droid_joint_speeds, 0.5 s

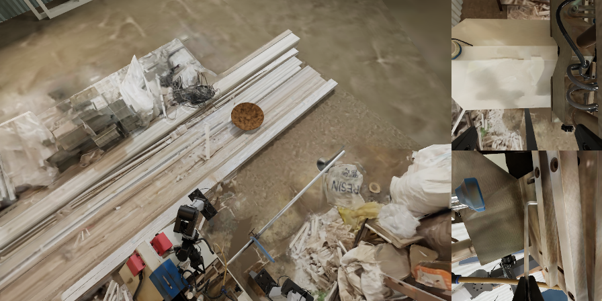R joints 35 113 27 52 -43 74, 233 -8 75, 11 91 -40, -20 -38 -90, 4. L joints 13 76 97 -85 7 10, 268 350 366, 46 -2 -89, 0 -100 3, 95. Camera 77 8 1524, -27 -32 -91, -76 65 0

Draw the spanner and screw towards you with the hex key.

[0.00, -0.01, 0.00, -0.03, 0.00, 0.00, 1.00, 0.00, 0.00, 0.00, 0.00, 0.00, 0.00, 0.00]
